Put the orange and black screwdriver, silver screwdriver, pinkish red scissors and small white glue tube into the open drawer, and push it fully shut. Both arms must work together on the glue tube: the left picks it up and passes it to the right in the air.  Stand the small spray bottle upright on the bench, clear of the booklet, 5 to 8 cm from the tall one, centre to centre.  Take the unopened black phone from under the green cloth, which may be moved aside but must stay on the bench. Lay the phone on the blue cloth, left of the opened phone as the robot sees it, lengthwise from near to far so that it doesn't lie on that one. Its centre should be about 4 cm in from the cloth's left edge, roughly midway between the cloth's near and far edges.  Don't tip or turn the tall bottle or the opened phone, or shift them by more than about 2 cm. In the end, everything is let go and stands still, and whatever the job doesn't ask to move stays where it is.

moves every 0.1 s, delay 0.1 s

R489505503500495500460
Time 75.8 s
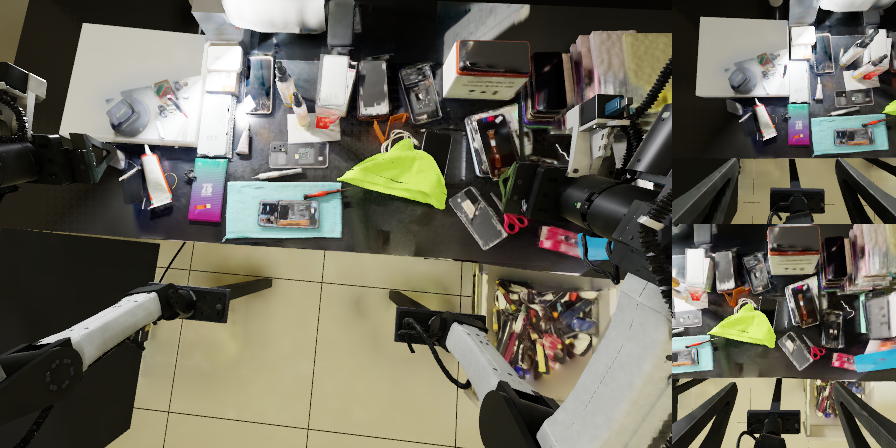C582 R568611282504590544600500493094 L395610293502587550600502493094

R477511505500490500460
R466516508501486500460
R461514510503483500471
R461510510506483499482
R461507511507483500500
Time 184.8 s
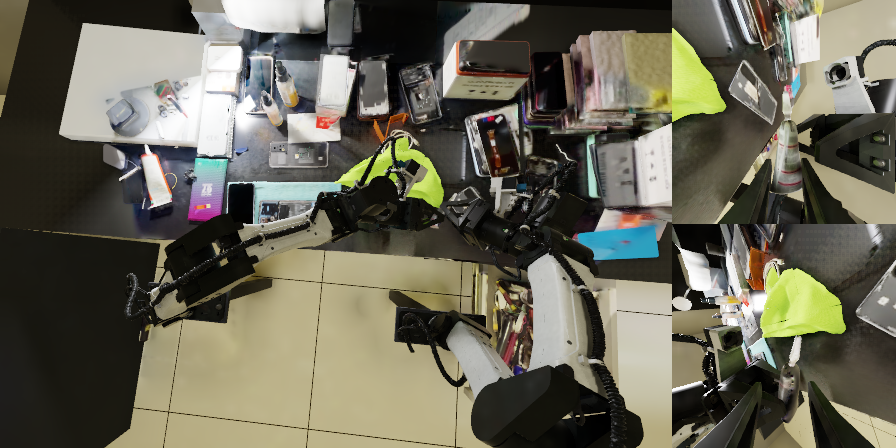C582 R550660281439563548553578466046 L549661271594533495532407482029

R502512508498504498500
R502512508497503498500
R502512508497503498500
R502513508497503498500
R503513506497503498500
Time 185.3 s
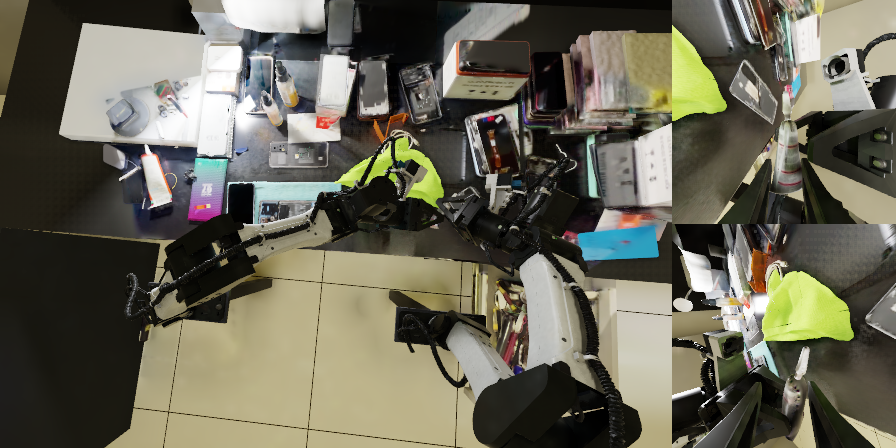C582 R548661283439562549553578467046 L549662271594533495532407482029

R505511505496503498500
R506509504497503498500
R507509503496503498500
R506509503497503498500
R506509503496503498500
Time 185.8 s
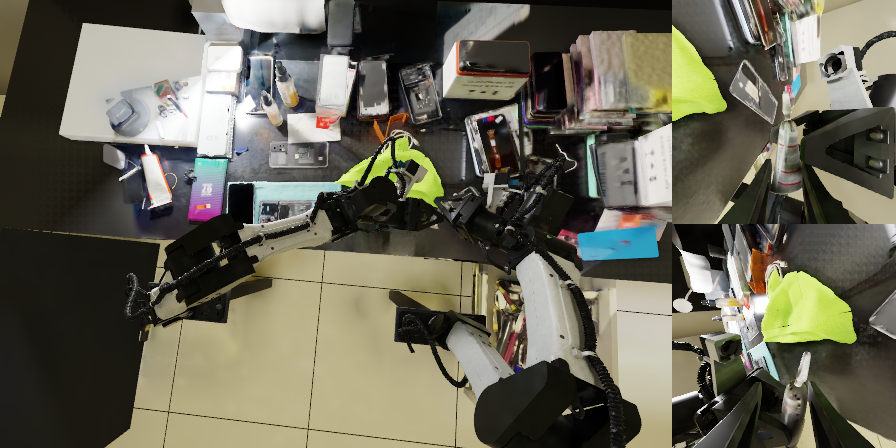C582 R548662284439562549552578466046 L549662271594533495532407482029

R505507502497502498500
R504505501498502498500
R502501501
R501500501500500499460
R500499500500500500460
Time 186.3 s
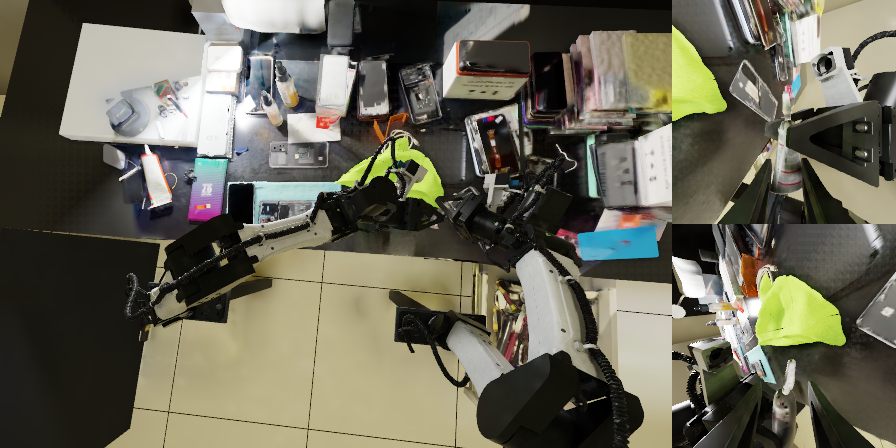C582 R549665285441565548553576462035 L549662271594533495532407482029

R500499500500500500477
R499499500501500500484
R500499500501500500485
R500499500501500500485
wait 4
L500500500500500500540
L500500500500500500540
L500500500500500500534
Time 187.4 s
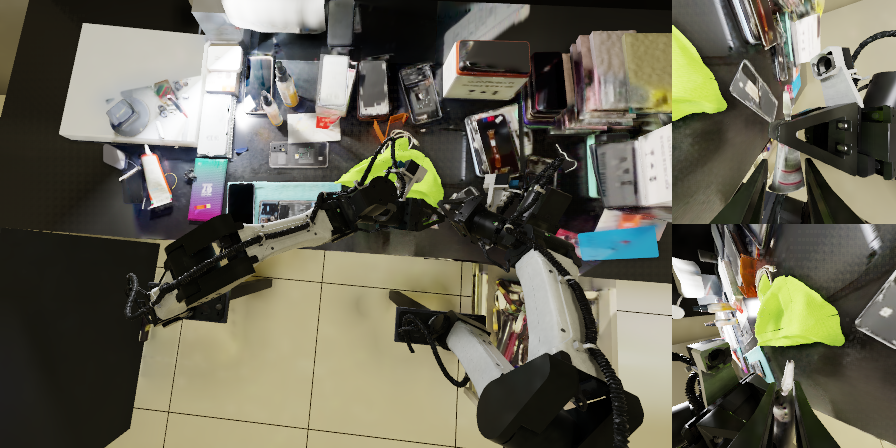C582 R550665285442565549553576463017 L549662270594534495533407482051

R498500497 L502495501501500499505
R498500496 L502495502
R498500496 L502495502
R497500496 L502495501
R498500497 L502495501
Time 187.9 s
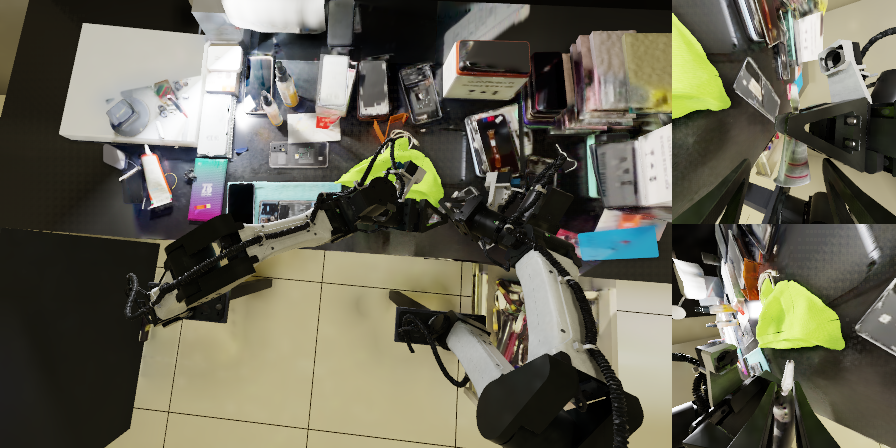C582 R550664286443565550554576464017 L549663270594535494533407482070

R498500497 L502495502
R498501498 L502495502
R498501498 L502495501
R498501498 L502495502
R506493491 L490491502
R514485485 L477488503
R525483480498502500490 L463484504
R534481483499505498490 L454486506
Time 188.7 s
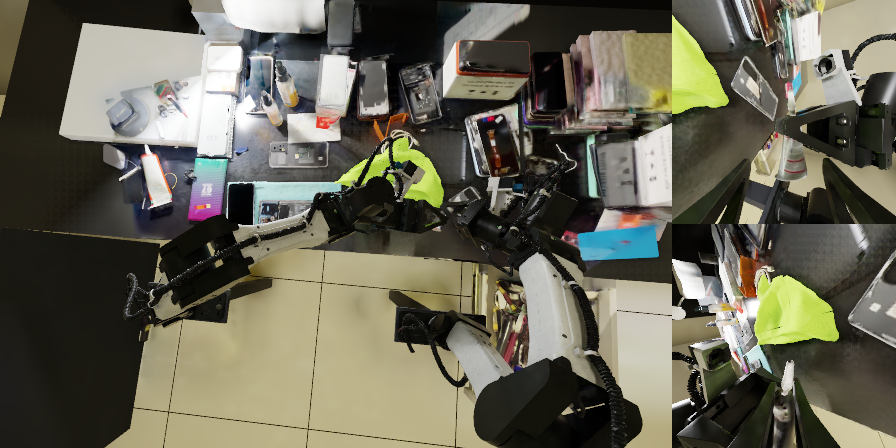C582 R552664282442566548552575460017 L546659270594534494532407482070

R541487489501509495490 L451495505
R543494492501511493490 L451504500499501503500
R545500492499513491490 L452508496500502508500
R548504492498514490490 L452506495501502511500
R550506490497515489490 L451506496501502515500
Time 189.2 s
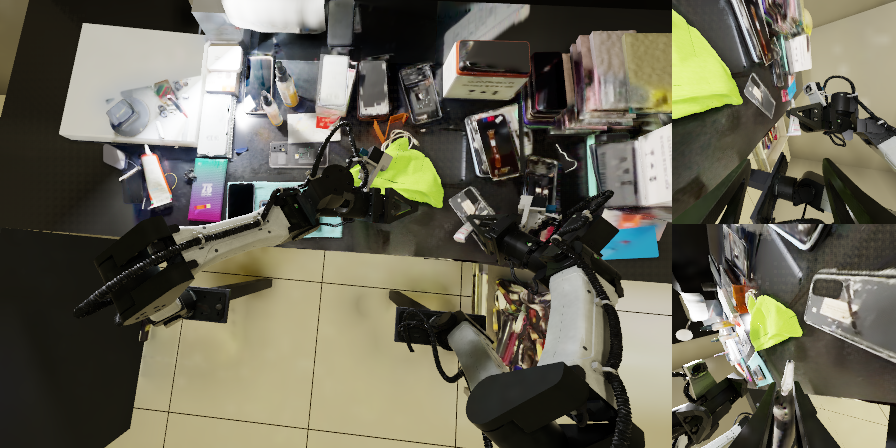C582 R566663275451568555544573448017 L530649275595532501532407479070

R551507488496516489490 L447514496500501518500
R551509486495517489490 L445524495499501521500
R552510484494517490490 L443532494497500524500
R552511482493518490490 L442534494497499525500
R552512480492519491490 L442532494497499525500
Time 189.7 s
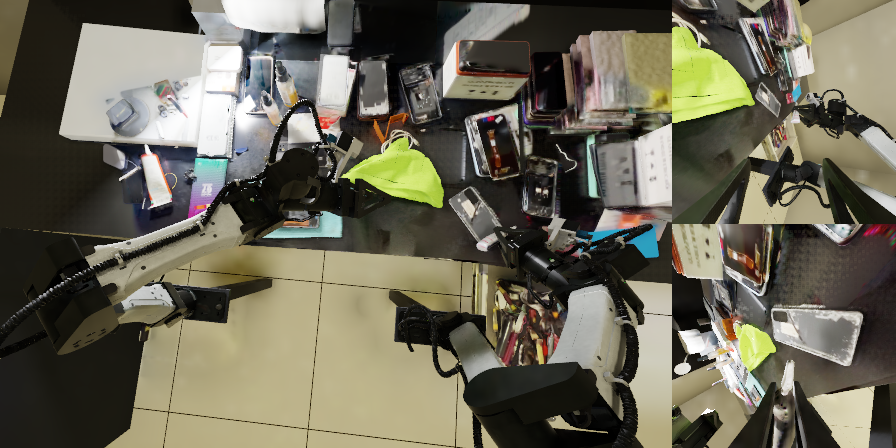C582 R582666269468574559535567434017 L514639278591540507540413472070

R551512478492519491490 L441532495497498525500
R552513476492520492490 L440532496496497525500
R552513473491520492490 L440533496496497525500
R551513471491521493490 L440532495496497525500
R550512469490521493490 L441530495496497524500
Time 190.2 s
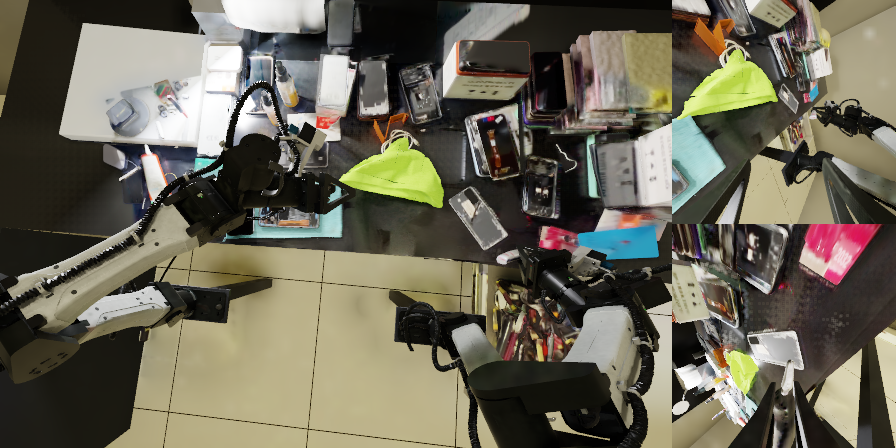C582 R596670258485581557520559422017 L496636281583554514555423469070

R550510467490521493490 L441527495496496524500
R549510465490521493490 L442523495496496523500
R549509463490521493490 L443519495497496522500
R549508462490520493490 L444515496497496521500
R550508460489520493490 L444512497497496521500
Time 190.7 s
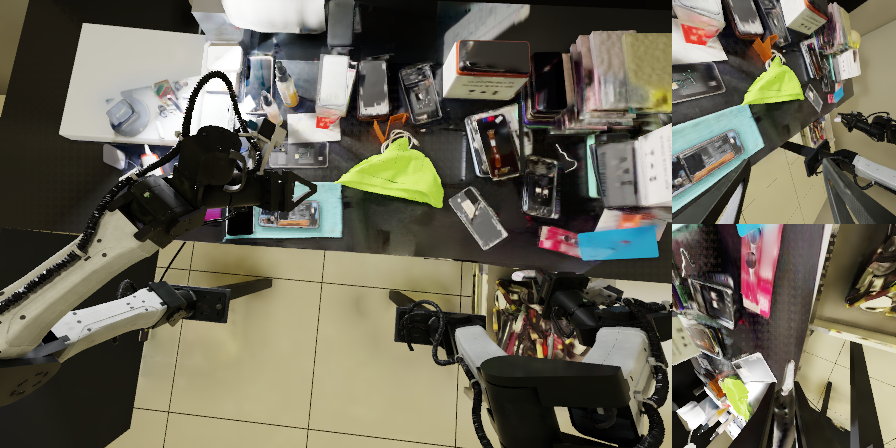C582 R607674245499586550498550414017 L478635283571567523571436470070

R551509460489521493490 L445512496497496521500
R552510459489521493490 L445513495497496521500
R551512459489521494490 L444513494496496520500
R551514458488521494490 L444513494496496520500
R551516458488521494490 L445511494495496520500
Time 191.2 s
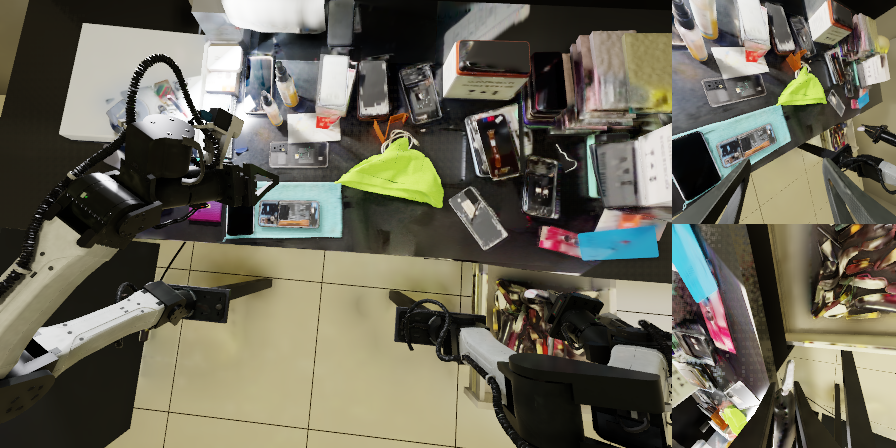C582 R616680232507591541476541412017 L460631287557575533582450472070

R551518457488522494490 L446511493495496520500
R551520457488522495490 L446510493495496519500
R550522457488522495490 L445510492495496519500
R550523457487522495490 L446510492495496518500
R549524456487522495490 L448509492495496518500
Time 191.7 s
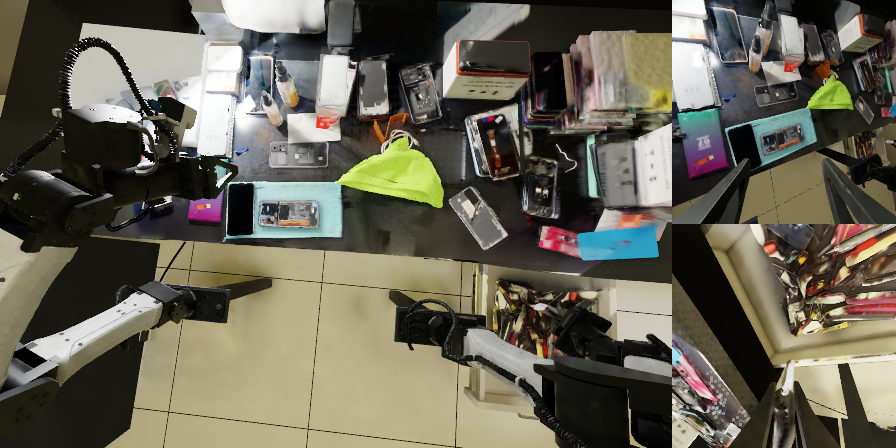C582 R626690220511595530455531417017 L442627290541581543591466476070

R548524455487523496490 L448509492494495518500
R548525454487523496490 L449508492494495517500
R547525454488523497490 L449507492494495517500
R545526454488523497490 L450507492494495516500
R544527454488523498490 L451507492494495516500
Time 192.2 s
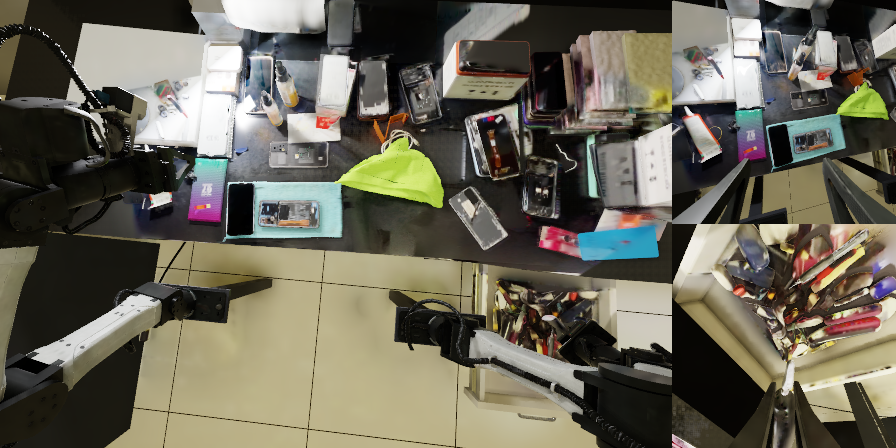C582 R635700208511598519435521427017 L423623293523583551597483484070

R541528453488523499490 L451507492494495515500
R540528453488523500490 L455507492493496514500
R538529452488523500490 L458507492493496513500
R536529452488523501490 L473511491492498509500
R533531453488523503490 L486516490490500506500
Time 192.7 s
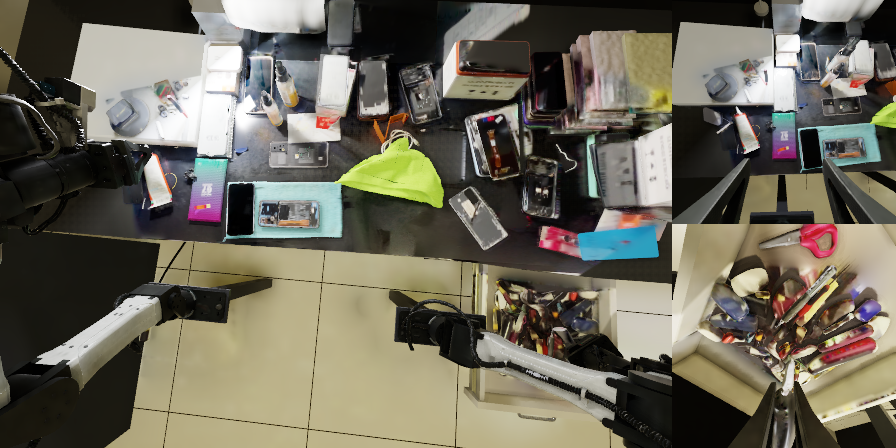C582 R646711196509599509418513444017 L406619296506582557600498492070

R531531453489524504490 L495518489490501503500
R526532453490524506490 L497518489490500502500
R518535456491524508490 L497517489490500501500
R512536459491523509490 L497518489490499501500
R504529468492518508490 L498516491491499501500
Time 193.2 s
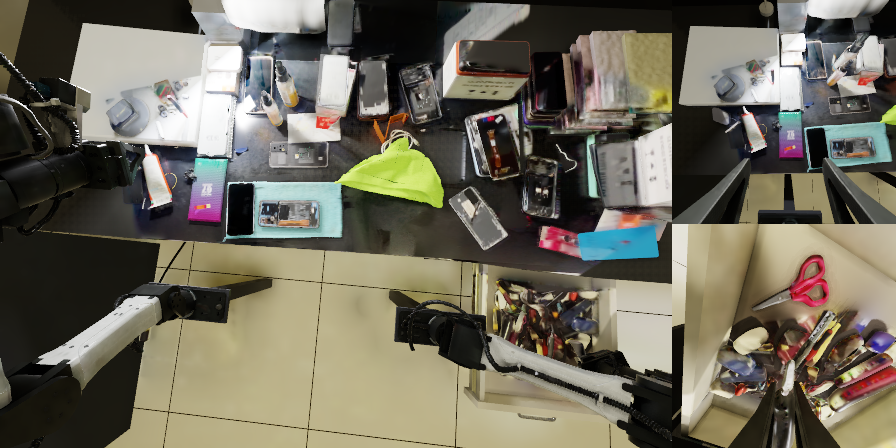C582 R659722183507600501407507465017 L404619295503583556600502491070

R499528474493512507490 L499514493492499500500
R498526476494508505490 L499512496494499500500
R501527476494506504490 L500510498496500500500
R499523478494505504490 L500506500
R499522480494504503490 L500505500
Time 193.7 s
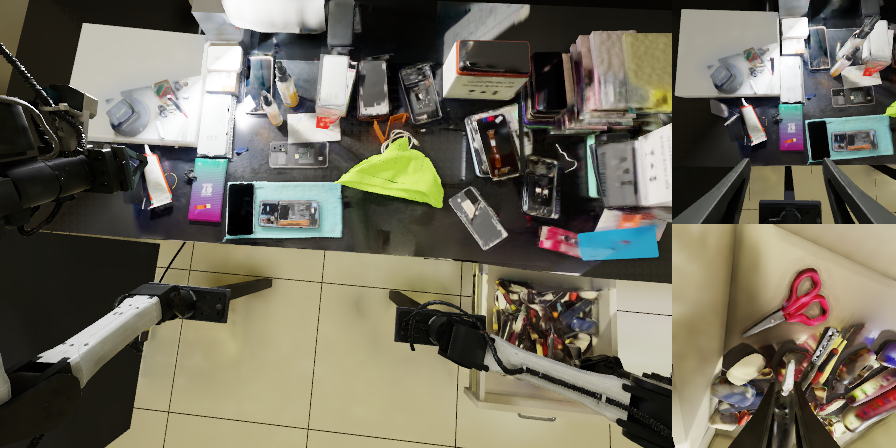C582 R661730178503600500403503474017 L403622293503586551600502492070

R499520481494503503490 L500504500
R499520481494503502490 L500503500
R499520481494503502490
R499520481494503502490
R501520480493503502490
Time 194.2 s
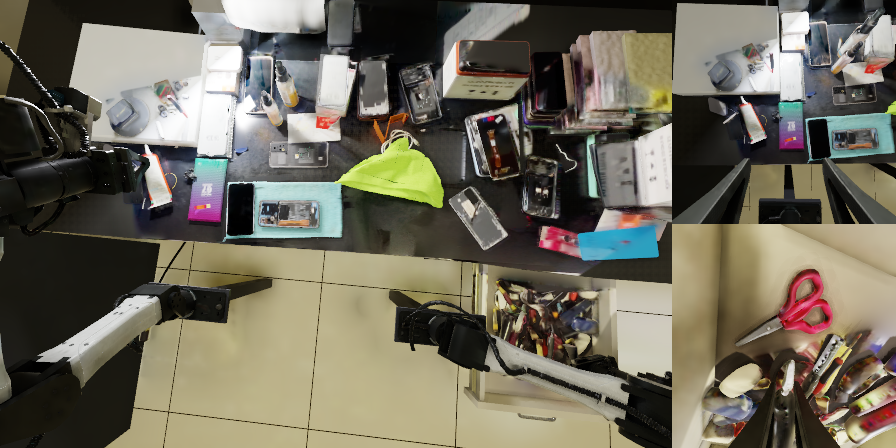C582 R661734177501600500403501475017 L403623293503587550600502492070

R502520481493503501490
R500517481493503501490
R499514482493503501490
R501512482493503501490
R501512482493503501490
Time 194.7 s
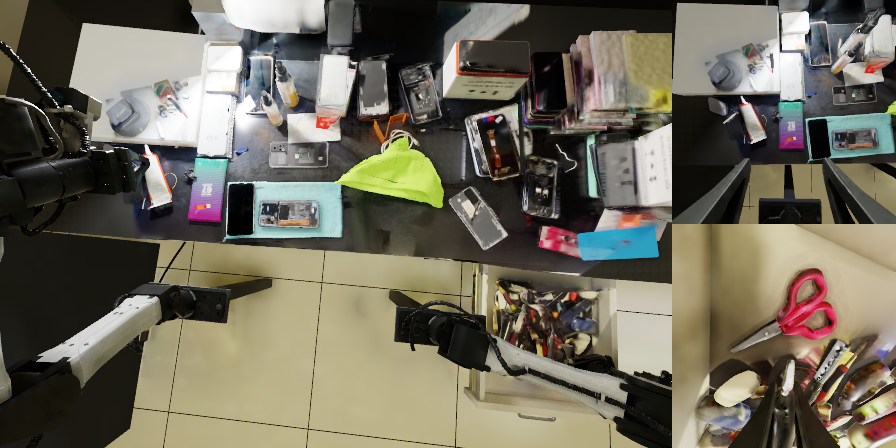C582 R661736177501600500403501475017 L403623293503587550600502492070

R501512482493503501490
R500512482494503501490
R498510485495502501490
R499506489496502500490
R503501493497501499490
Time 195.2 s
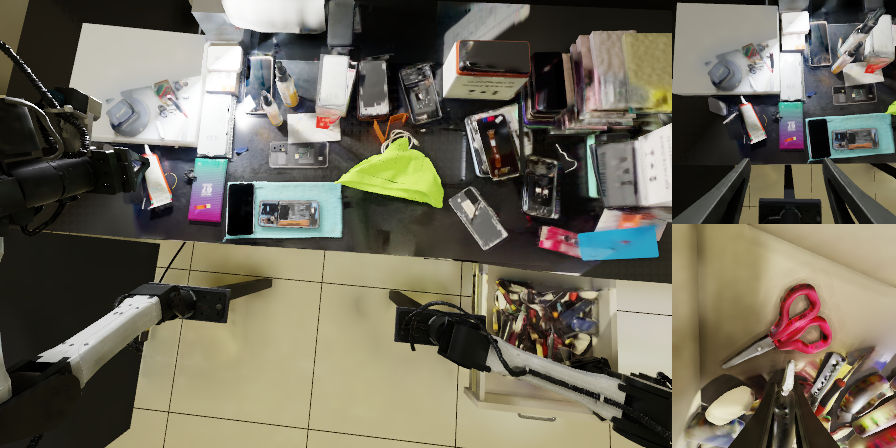C582 R660739173498600496403498477017 L403623293503587550600502492070

R506499497
R506499499
R503500501
R501501502
R500501502
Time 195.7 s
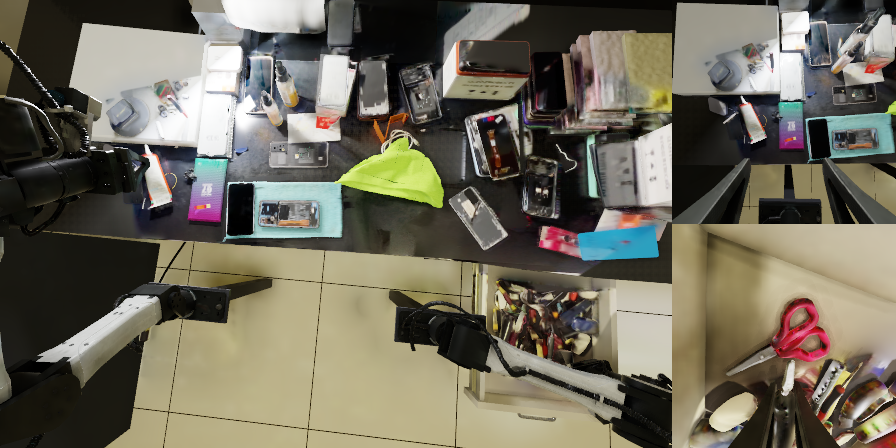C582 R661739171500600494403498478017 L403623293503587550600502492070

R499501502
R500500502
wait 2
R499500501500500500516
R499500501500500500516
R499500501500500500513
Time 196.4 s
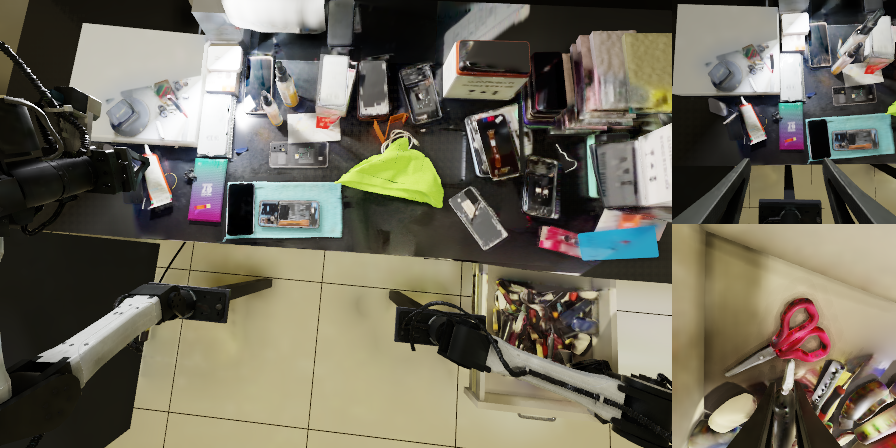C582 R661739171500600494403498478024 L403623293503587550600502492070

hold
hold
hold
R498488501503501501500
R498475501506502501500
R495462499509503502500
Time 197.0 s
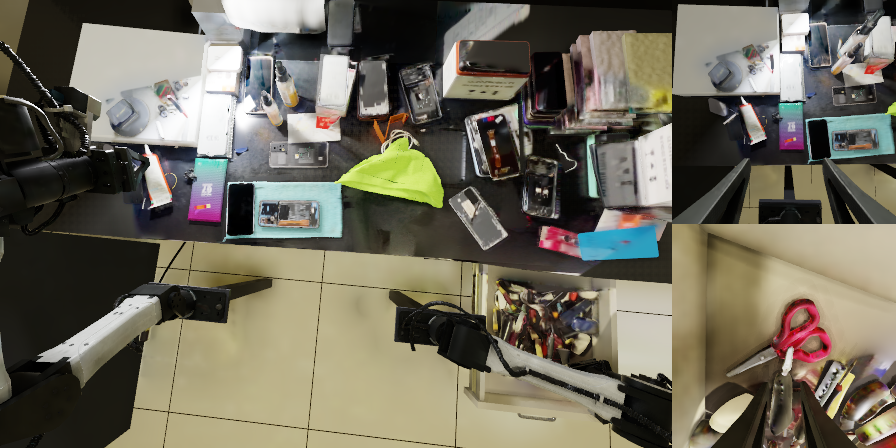C582 R661739172500600494403499478031 L403623293503587550600502492070

R492450496512504502500
R487445486513504501500
R482446481514504501500
R474458479514503501500
R466469481515501503500
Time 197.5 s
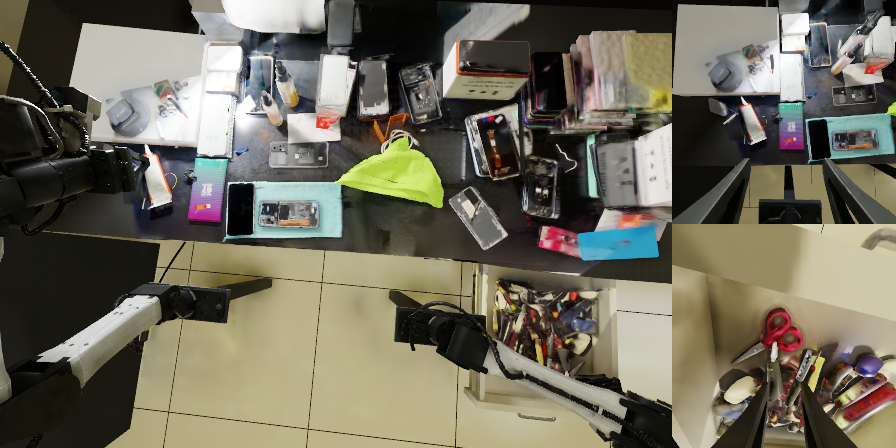C582 R657729166498600505401499486031 L403623293503587550600502492070

R462475484515499503500
R461477485515498502500
R463475485515498501469
R466472483514498500469
R467471483514498500490
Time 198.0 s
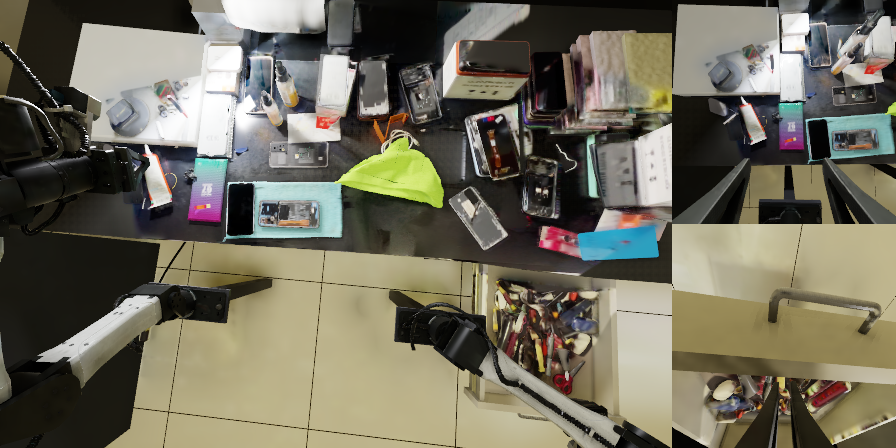C582 R643727154496598519400497493006 L403623293503587550600502492070

R468470483514498499500
R470469480513498498500
R469470472511498498500
R466473467510499499500
R464476471511499500500
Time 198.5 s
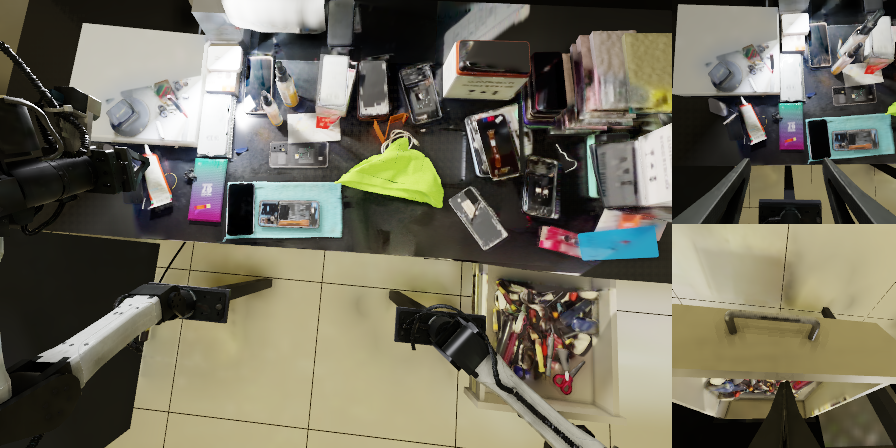C582 R631721145498595533400500497000 L403623293503587550600502492070

R462485483516498501500
R460493492519497503500
R463509501519497503500
R468518507517497502500
R480526515514497501500
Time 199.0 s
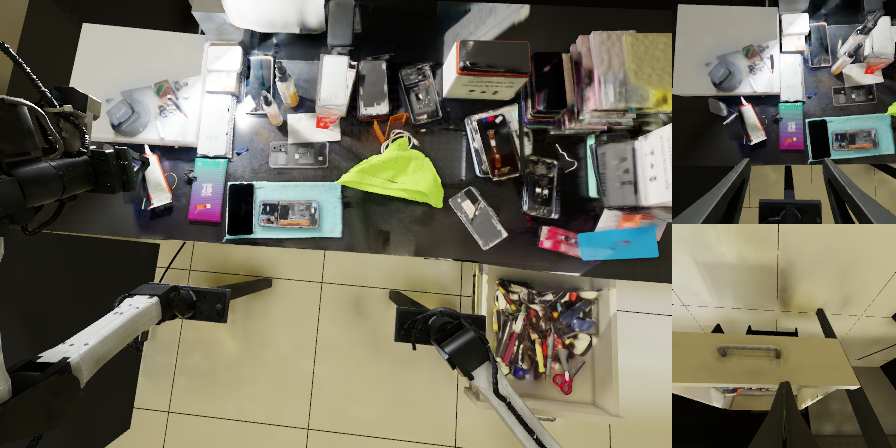C582 R618721130500592539400500501000 L403623293503587550600502492070

R491531519511496500500
R498524526509497499500
R503517529506497497500
R507507529505497496500
R509500527504498496500
